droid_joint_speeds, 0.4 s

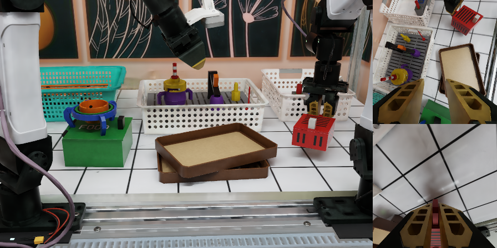R joints 0 99 69 -61 0 29, 301 -312 68, -1 0 -100, -51 -86 1, 9. L joints -44 94 88 -51 10 31, 285 -5 213, 27 -49 -83, -95 -25 -16, 35. Camera -572 51 403, 93 -4 -37, -4 -100 0

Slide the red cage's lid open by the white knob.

[0.56, 0.07, 0.29, 0.09, -0.40, 1.70, 1.00, 0.00, -0.01, -0.02, 0.02, 0.00, -0.02, 0.63]
